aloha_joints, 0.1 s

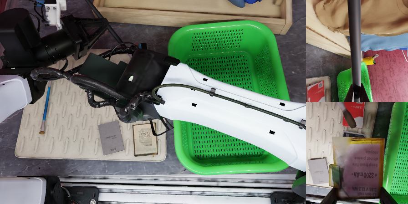R joints 66 117 109 -74 12 55, 206 70 139, 26 2 -97, 16 -99 2, 61. L joints 1 86 40 26 50 -55, 388 185 180, 62 -76 -22, -12 -36 92, 10. Camera 7 11 705, 34 9 -94, 3 -100 -8
[0.023, 1.503, 0.695, 0.451, 0.879, -0.969, 0.10, 1.151, 2.046, 1.900, -1.286, 0.209, 0.967, 0.63]

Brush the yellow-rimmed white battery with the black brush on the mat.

[0.163, 1.484, 0.752, 0.429, 0.869, -0.964, 0.00, 1.145, 2.045, 1.882, -1.249, 0.197, 0.892, 0.52]
